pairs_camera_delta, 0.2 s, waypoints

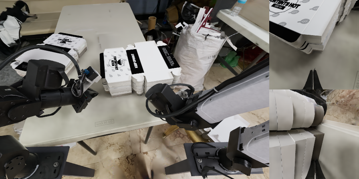R 103 23 539, -7 -29 96, 28 91 30, 0. L -154 17 477, 51 -4 86, 63 70 -34, 0. Camera 460, 2 -59 -81

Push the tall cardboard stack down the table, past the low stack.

R: position x=+0 y=+0 z=+0 | L: position x=+11 y=+15 z=-6 rotation rx=+13.6 ry=-8.8 rz=+16.6
